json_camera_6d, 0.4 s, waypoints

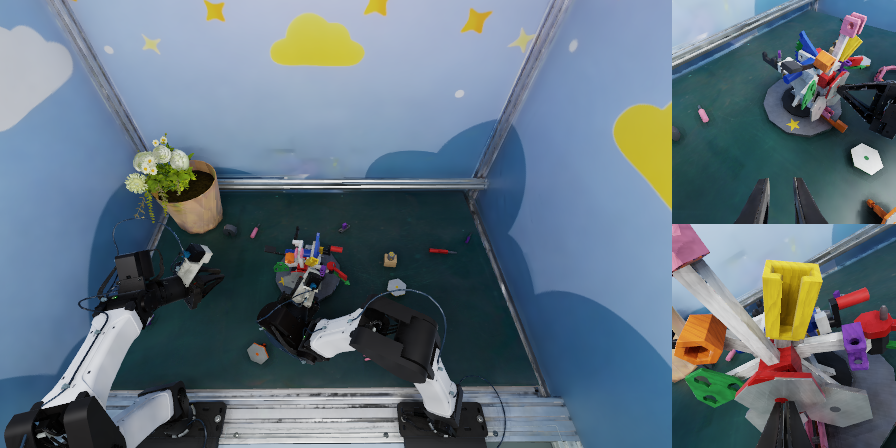R -98 159 873, 1 -60 80, 88 38 28, 0. L -296 129 799, 65 -16 74, 67 57 -47, 19. Camera 889, 0 -63 -77
{"right": {"position": [-0.098, 0.159, 0.873], "rotation": [0.468, -0.701, -0.538, 0.884, 0.378, 0.276], "gripper": 0.000}, "left": {"position": [-0.296, 0.129, 0.799], "rotation": [0.353, -0.804, -0.479, 0.674, 0.573, -0.466], "gripper": 0.019}}

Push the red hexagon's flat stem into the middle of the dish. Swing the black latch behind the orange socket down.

{"right": {"position": [-0.099, 0.148, 0.879], "rotation": [0.474, -0.700, -0.534, 0.880, 0.379, 0.285], "gripper": 0.000}, "left": {"position": [-0.296, 0.129, 0.799], "rotation": [0.353, -0.805, -0.478, 0.674, 0.573, -0.467], "gripper": 0.018}}
